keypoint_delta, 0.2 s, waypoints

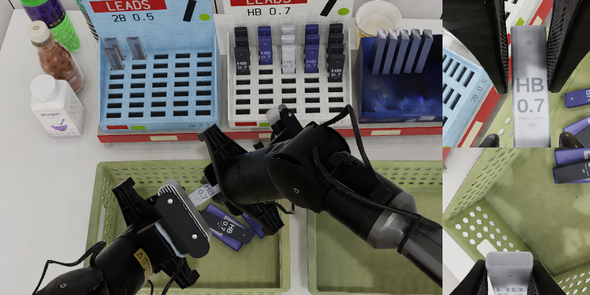R -75 690 295, -50 82 26, 51 53 -68, 19. L -119 699 273, 33 62 71, 51 52 -69, 30. Camera 879, -9 89 45, 99 10 0

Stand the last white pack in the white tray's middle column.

R500498500503504495496496505 L500500500498497503503502497
